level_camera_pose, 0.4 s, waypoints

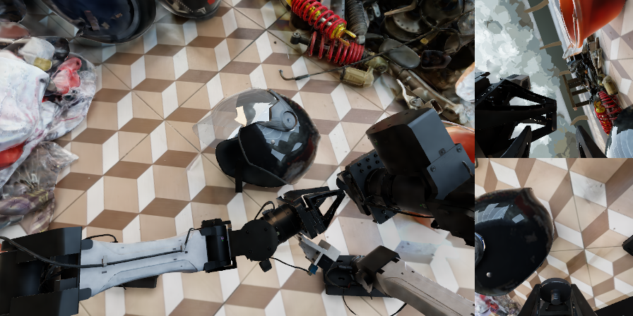R 199 467 109, -17 94 29, 47 33 -81, 31. L 169 477 89, 87 1 50, -18 94 30, 47. Camera 731, -1 95 32, 100 2 0
R550617277483594529547533419031 L542619272587501550482594530047

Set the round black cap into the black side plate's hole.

R550617277483594529547533419020 L546619275587502550481594530046
